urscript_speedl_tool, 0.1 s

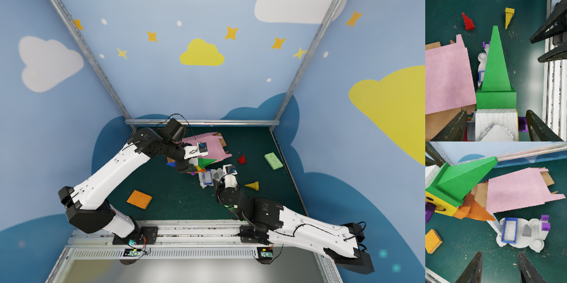R 37 568 235, -42 47 78, 91 29 31, 36. L -70 515 296, 54 84 11, 13 6 -99, 66. Camera 800, 1 78 63, 100 -2 0

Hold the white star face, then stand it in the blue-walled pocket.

speedl(in_tool([0.002, -0.119, -0.045, 0.01, 0.09, 0.19]), a=5) # right
rq_move(154) # right
speedl(in_tool([-0.002, 0.002, 0.022, -0.05, -0.06, 0.00]), a=5) # left
rq_move(73) # left
